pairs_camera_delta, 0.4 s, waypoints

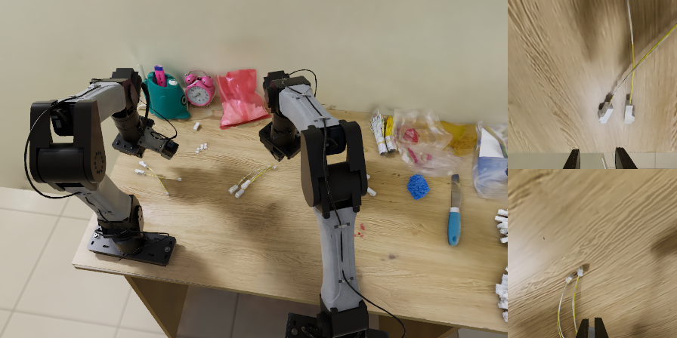R 66 -31 1013, -2 53 85, 71 61 -36, 6. L -294 -48 1028, -3 45 89, -34 84 -43, 28. Camera 874, 0 -59 -81

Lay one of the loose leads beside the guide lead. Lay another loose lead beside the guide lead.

R: position x=-2 y=+15 z=+12 rotation rx=-1.9 ry=+0.8 rz=+0.3 grip=-5 | L: position x=-2 y=+3 z=+10 rotation rx=-1.9 ry=+2.5 rz=+3.2
